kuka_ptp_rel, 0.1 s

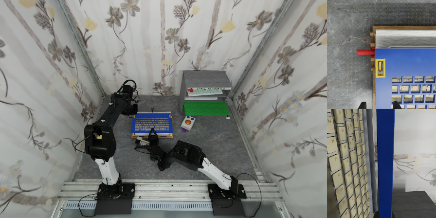R joints 66 147 75 81 58 -96, 347 122 80, 99 13 6, -6 -2 100, 7. L joints -7 107 97 -59 -1 -8, 426 262 162, 33 0 -94, 2 -100 1, 25. Camera -107 61 878, 63 -1 -78, 0 -100 2

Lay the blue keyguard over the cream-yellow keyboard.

R: PTP_REL {A1 0.08, A2 -0.01, A3 -0.16, A4 0.13, A5 0.08, A6 -0.01}
R: GRIP(0.0)
L: GRIP(24.6)
